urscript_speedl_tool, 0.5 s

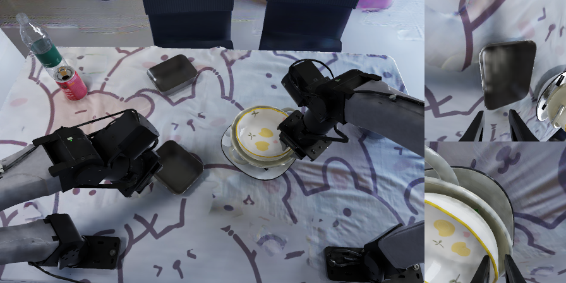R 170 639 308, -15 99 6, 68 14 -72, 19. L -147 625 250, 26 93 27, 63 -37 68, 30. Camera 737, -2 89 46, 100 2 0

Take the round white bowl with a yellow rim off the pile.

speedl(in_tool([-0.003, -0.017, -0.070, 0.10, 0.00, -0.02]), a=5) # right
rq_move(255) # right
speedl(in_tool([0.000, 0.000, 0.000, 0.00, 0.00, 0.00]), a=5) # left
rq_move(172) # left
